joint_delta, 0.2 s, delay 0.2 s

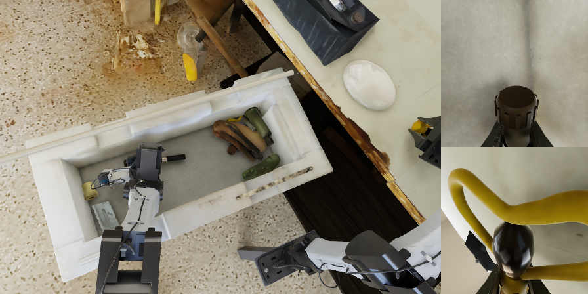R joints -70 87 112 -83 -32 72, 196 -498 541, 66 -23 -72, -50 58 -65, 27. L joints -24 118 60 -3 -15 -103, 421 90 161, 54 5 -84, 83 -13 53, 27. Camera 176 101 1095, 21 -27 -94, -38 -91 18

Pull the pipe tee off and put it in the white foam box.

R495497497502520510473 L501500505495501499473
